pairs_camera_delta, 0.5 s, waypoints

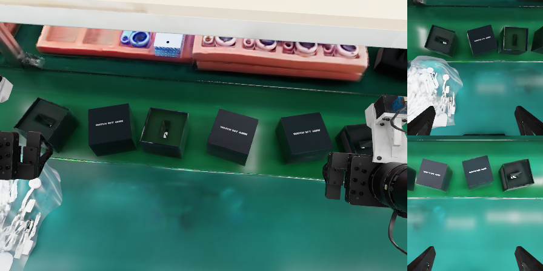R 245 61 495, 2 -1 100, 100 8 -1, 95. L -299 20 501, 5 -4 100, 100 8 -5, 95. Camera 769, 0 -46 -89

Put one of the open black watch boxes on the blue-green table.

R: position x=-12 y=-20 z=+40 rotation rx=+0.5 ry=-0.7 rz=+2.9 | L: position x=+36 y=-16 z=+41 rotation rx=-1.0 ry=-0.5 rz=-1.0
